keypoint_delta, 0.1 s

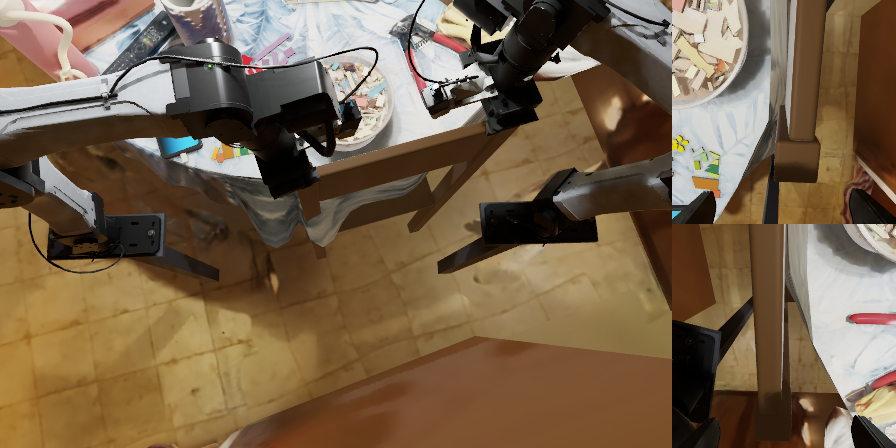R 222 633 313, -4 100 -2, -30 1 95, 80. L -57 639 231, 23 97 7, 33 -1 -94, 80. Camera 830, 0 98 21, 100 0 0

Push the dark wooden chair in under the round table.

R501497498497500495494500503 L498494496503499500507500501
